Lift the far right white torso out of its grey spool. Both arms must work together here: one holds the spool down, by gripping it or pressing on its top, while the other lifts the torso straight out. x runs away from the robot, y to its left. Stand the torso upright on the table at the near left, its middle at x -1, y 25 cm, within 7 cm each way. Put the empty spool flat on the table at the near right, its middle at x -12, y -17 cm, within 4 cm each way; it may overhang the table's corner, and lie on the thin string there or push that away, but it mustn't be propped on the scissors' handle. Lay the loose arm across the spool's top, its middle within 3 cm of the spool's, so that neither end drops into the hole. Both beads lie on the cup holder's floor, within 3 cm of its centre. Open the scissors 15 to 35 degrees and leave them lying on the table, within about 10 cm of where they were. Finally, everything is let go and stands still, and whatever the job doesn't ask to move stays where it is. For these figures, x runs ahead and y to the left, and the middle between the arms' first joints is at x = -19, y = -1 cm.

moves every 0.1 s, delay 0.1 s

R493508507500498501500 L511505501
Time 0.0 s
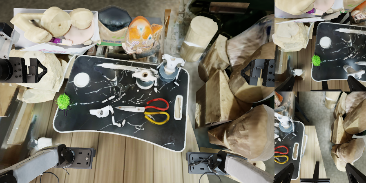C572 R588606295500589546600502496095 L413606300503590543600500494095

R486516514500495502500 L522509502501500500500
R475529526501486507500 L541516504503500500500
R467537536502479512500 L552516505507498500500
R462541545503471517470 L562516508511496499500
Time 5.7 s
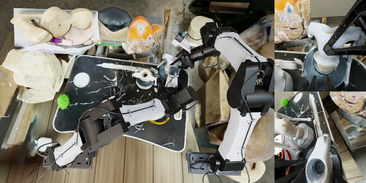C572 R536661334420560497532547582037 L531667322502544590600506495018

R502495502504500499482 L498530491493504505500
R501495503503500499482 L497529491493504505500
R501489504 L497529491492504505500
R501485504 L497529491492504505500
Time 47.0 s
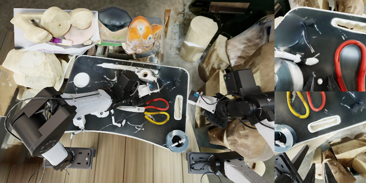C572 R560647274476596512546500589018 L511675302571568519518509402028

L497505501499497502500
L496505501499497502500
L496505501499497502500
L500500500500500500500
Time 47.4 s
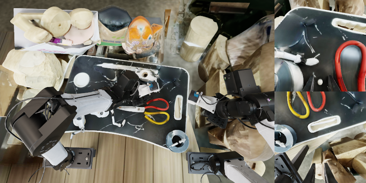C572 R560647274476596512546500589018 L511675302570568520519509402028

L500500500
hold
hold
L500500500500500500473
L500500500500500500473
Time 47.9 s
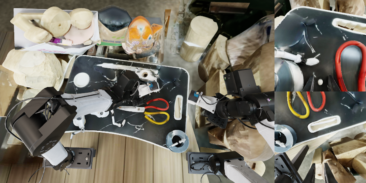C572 R559647274476596512546500589018 L511675302570568520520508402019

L500500500500500500489
L500500500500500500494
L500500500500500500494
L500499500500500500494
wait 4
L494489498
L489479496
L480463496
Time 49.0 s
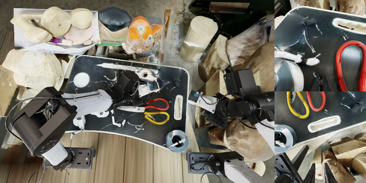C572 R559647274476596512546500589018 L511675302570569520520508402007

L474448496500498500494
L460439498499495500494
L450439498497492501494
L437449498495490502494
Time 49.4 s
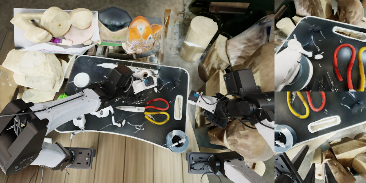C572 R559647274476596512546500589018 L504659303570568524524510403007

L430458497493488503494
L424473498492487503494
L421484498492487503494
L421499498492487503494
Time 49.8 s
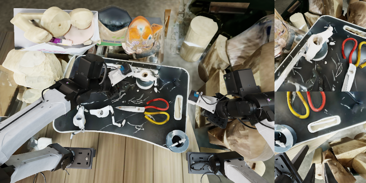C572 R559647274476596512546500589018 L482645307564569534540508409007

L422511497491487502494
L426525497491488502494
L430531500492489501494
L436535504494491500494
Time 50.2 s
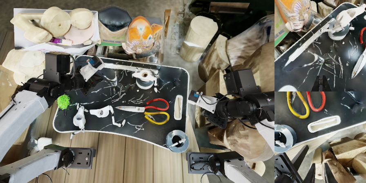C572 R559647274476596512546500589018 L455647311553574542558504419007

L440539509496493499494
L447545514497496499494
L452544519499498499494
L465538523503501498494
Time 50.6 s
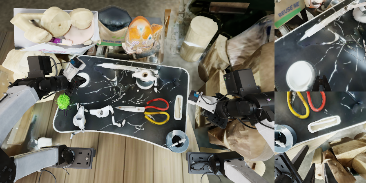C572 R559647274476596512546500589018 L433661315546578542569498428007

L474530525505503498494
L488517524508504498494
L496508523509504499494
L502504517508503498494
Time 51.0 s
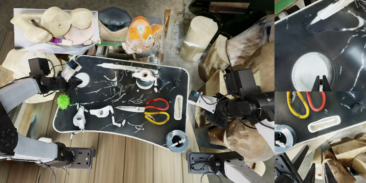C572 R559647274476596512546500589018 L425674320545580540570496428007

L504504513506503498494
L504505510505502498494
L506505509504502497494
L506502506503502497494
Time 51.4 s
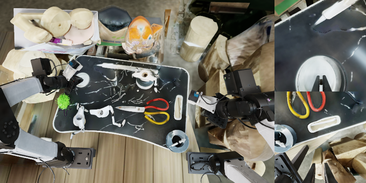C572 R559647274476596512546500589018 L424677323545578543569499428007

L506500503502502497494
L506497502502502497494
L506496501502502497494
L506497501502502497494
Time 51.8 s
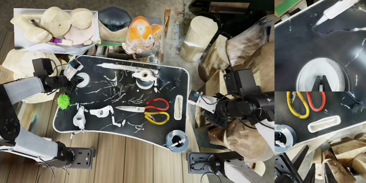C572 R559647274476596512546500589018 L424678324545578543569500428007

L505497500501501497494
L504498500
L502499499
hold
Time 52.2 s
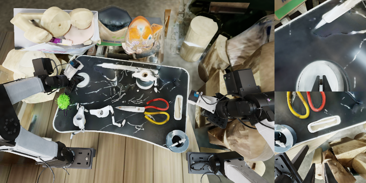C572 R559647274476596512546500589018 L425678325547576544568500427007

hold
hold
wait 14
L500501499500500501514
L500501499500500501511
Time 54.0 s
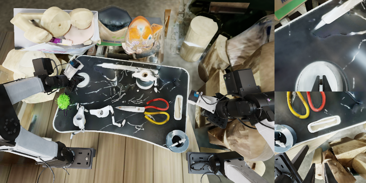C572 R559647274476596512546500589018 L426677325548576544568499427008

L500501499500500501508
hold
hold
hold
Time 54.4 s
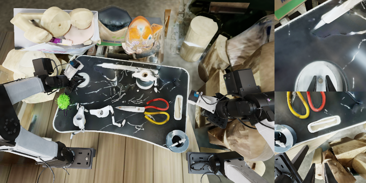C572 R559647274476596512546500589018 L426678324548576544568499427018

L497490497
L494480494
L501474493501499501500
L508472495501498501500
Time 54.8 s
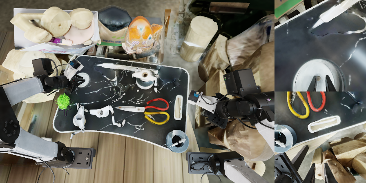C572 R559647274476596512546500589018 L426676323548577543568498427018

L525478495500496502500
L540486493497495503500
L559490491495492504511
L565488496497488505511
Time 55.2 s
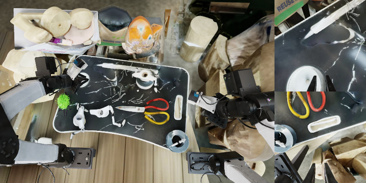C572 R559647274476596512546500589018 L436669320546578542568500427020

L568485497498485506506
L567484498499483506500
L565485494499481507500
L565482494501480507500
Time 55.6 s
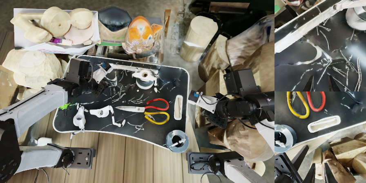C572 R559647274476596512546500589018 L462668313538584538569501428028

L558486492502479505500
L550495489502478503500
L538503490506476500500
L534505493510476497500
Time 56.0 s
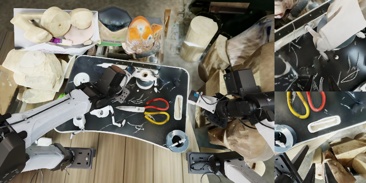C572 R559647274476596512546500589018 L484665306531585542576505435028

L526502501517477492500
L519501508522478489500
L508501512525480487500
L507497516527482486500
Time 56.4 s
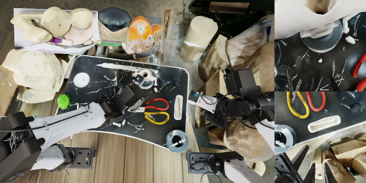C572 R559647274476596512546500589018 L492669300525579556585509448028

L506492517526486486500
L508487518523488487500
L507483517518491489500
L506483515513493491500
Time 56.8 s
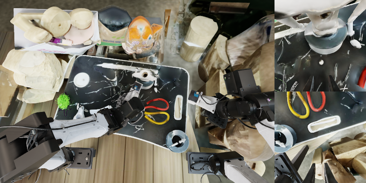C572 R559647274476596512546500589018 L493672301525565571590512458028

L504486512509494494500
L502491509506496496500
L501494507504496498500
L501496506504497498500
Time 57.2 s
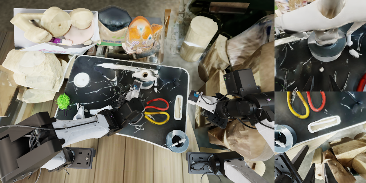C572 R559647274476596512546500589018 L494669303526559576592510462028

L501497504503497499500
L501497503
L501497502
L501498501
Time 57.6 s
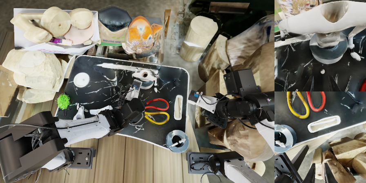C572 R559647274476596512546500589018 L494669304524557579593510464028

L502499501
L502499501
L502499500
L502499500
L502499500
L502499500
hold
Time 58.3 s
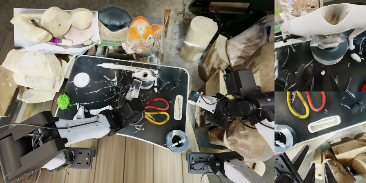C572 R559647274476596512546500589018 L494668304524556579593510465028

hold
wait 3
L500504501
L500506502
L501508504
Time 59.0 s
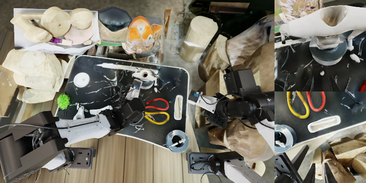C572 R559647274476596512546500589018 L494669304524557579593510465028

L503507505
L504505507
L504503507
L503503508
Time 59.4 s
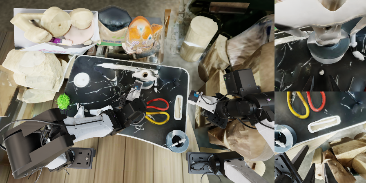C572 R559647274476596512546500589018 L495672304523558578593511464028

L503504507
L503505507
L502504507
L502503508
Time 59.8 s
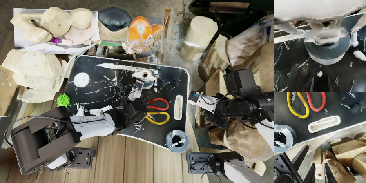C572 R559647274476596512546500589018 L495675305523558578593511465028

L503503509500502498500
L503505509
L501505507
L499505504
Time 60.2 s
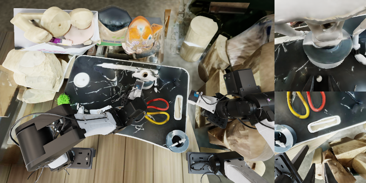C572 R559647274476596512546500589018 L496675307524556579593509465028

L498505501
L498505501
L497505501
L497505501
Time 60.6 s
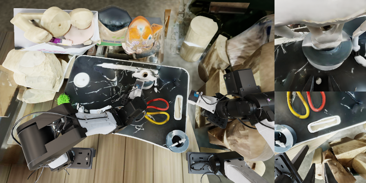C572 R559647274476596512546500589018 L497675307525556579593509464028

L497505501
L497505499
L497505499
L497505498
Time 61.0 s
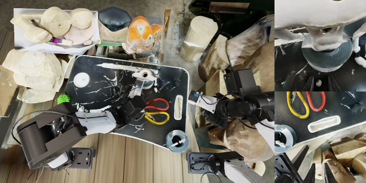C572 R559647274476596512546500589018 L497675308526556579593508463028

L497505498
L500500500500500500500
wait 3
L500500500500500500472
L500500500500500500472
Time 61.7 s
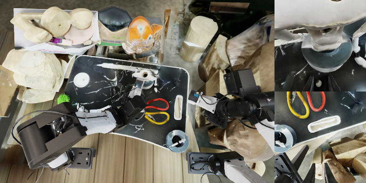C572 R559647274476596512546500589018 L497675308526556579593508463019

L499499500500500500489
L499500500500500500493
L499500500500500500493
L499500500500499500493
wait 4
L497491494
L495482488
L493477486495500502493
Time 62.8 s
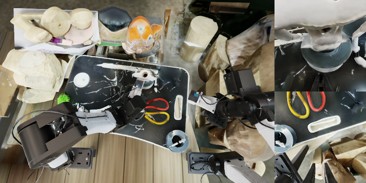C572 R559647274476596512546500589018 L497675308526557578592509463008

L492472488492501504493
L493471494485504505493
L493474499479507506493
L484476504475509508493
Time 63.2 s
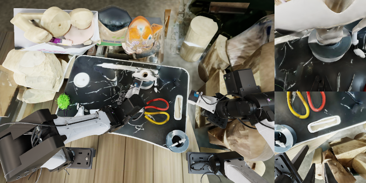C572 R559647274476596512546500589018 L493670305523566572591511461008

L474479503473511510493
L461480501475513510493
L451478500479514508493
L441478501487513503493
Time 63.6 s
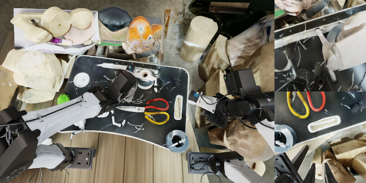C572 R559647274476596512546500589018 L482665310519583552589508455008

L437477503494513498493
L436482505502512494493
L436489505506513493493
L440497507509513492493
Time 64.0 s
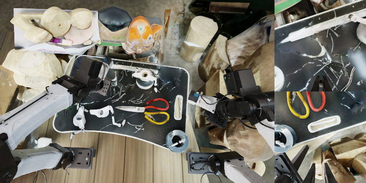C572 R559647274476596512546500589018 L456662313519588543588504453008

L444497514513514490493
L449499518516515489493
L453501521518516490493
L466506522517516492493
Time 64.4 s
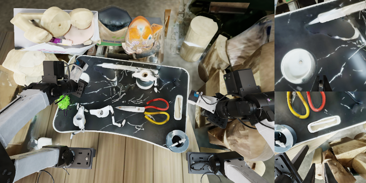C572 R559647274476596512546500589018 L431667314526585545588498453008

L477511520514516494493
L492508518513515496493
L501504518512513497493
L507499519512510498493
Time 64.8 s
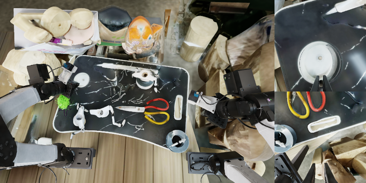C572 R559647274476596512546500589018 L420675317534581547584496446008

L507500517509507498493
L508502514507505499493
L507504512506503499493
L506503509504502500493
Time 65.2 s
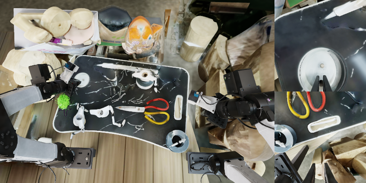C572 R559647274476596512546500589018 L421677320538578550581498442008

L506501505503502500493
L505500502
L504500501
L504500501
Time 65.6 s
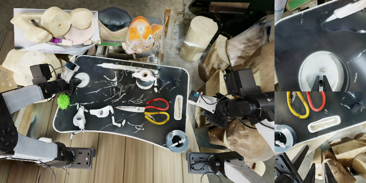C572 R559647274476596512546500589018 L422678322539577552581499441008

L504500501
L503500501
L503499501
L501499501
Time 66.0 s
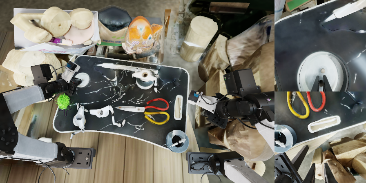C572 R559647274476596512546500589018 L422678322539576552580500440008

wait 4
L501499501
L501499501
L500499501
hold
hold
hold
R489504502500498499500 L500499501500500500514
R478507504500496499500 L500499501500500500510
R461514507499490498489 L497489497500500500507
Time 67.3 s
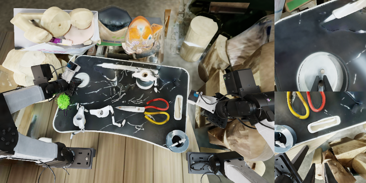C572 R558647274475596512544500590018 L423678322539576552580500440014

R451521510499486497489 L493480493
R441526514499481496495 L487466485
R435527518501478496500 L482453479
R431523522504480497500 L479449477
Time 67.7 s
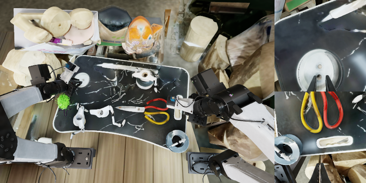C572 R542654274477597502524504597004 L421674319538577551580500440018

R429519524505482499500 L482452475
R437517522505490500500 L489464476499503498500
R445516519504496500500 L495473477498503497500
R463517514504501500500 L500482484498503497500
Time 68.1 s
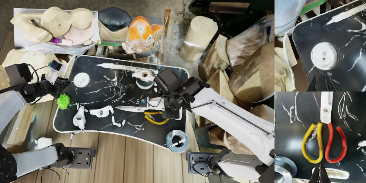C572 R520661280478598498504503600003 L414662314536576553581502442018

R475516510503502500500 L502486491499503497500
R487511507503503499500 L502487497501502498500
R493507506502502499500 L501487499
R495503505 L500487501
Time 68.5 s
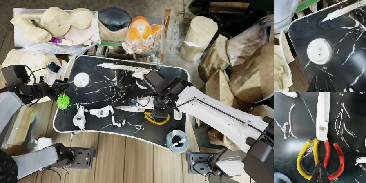C572 R513665281478597499504502600003 L414661310538578550580499440018

R497503504 L500487501
R497503503 L499488502
R498503503 L500491501
R498503502 L500496500
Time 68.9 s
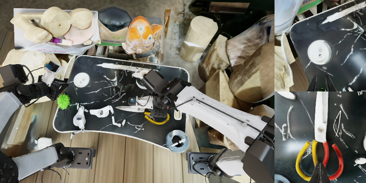C572 R512666282478598500505501600003 L414658311539576551580499440018

R499501502
hold
hold
hold
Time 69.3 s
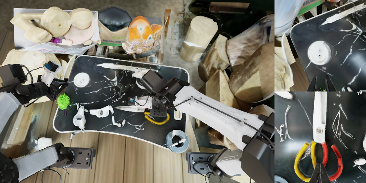C572 R512666283479598501505500600003 L415657310540576552580499440018

hold
R499510499
R498519499
R499524498
R502527496
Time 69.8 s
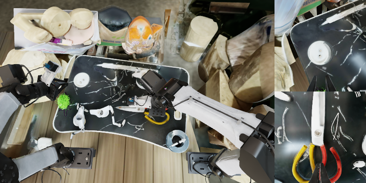C572 R511668283478598502505499600003 L414657310540576552580499440018

R503523497
R502520498
R502514497500502500505
R503510496500504500505
